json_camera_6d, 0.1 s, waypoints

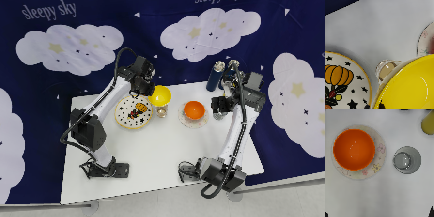R 265 -17 773, -6 2 100, 99 -11 6, 91. L -66 -82 889, 29 17 94, 92 22 -33, 6. Camera 937, 0 -47 -88
{"right": {"position": [0.265, -0.017, 0.773], "rotation": [-0.113, -0.994, 0.011, 0.992, -0.112, 0.064], "gripper": 0.091}, "left": {"position": [-0.066, -0.082, 0.889], "rotation": [0.260, -0.961, 0.097, 0.920, 0.216, -0.327], "gripper": 0.006}}

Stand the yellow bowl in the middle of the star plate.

{"right": {"position": [0.264, -0.018, 0.772], "rotation": [-0.117, -0.993, 0.010, 0.991, -0.116, 0.067], "gripper": 0.092}, "left": {"position": [-0.092, -0.075, 0.896], "rotation": [0.281, -0.952, 0.117, 0.908, 0.224, -0.355], "gripper": 0.000}}
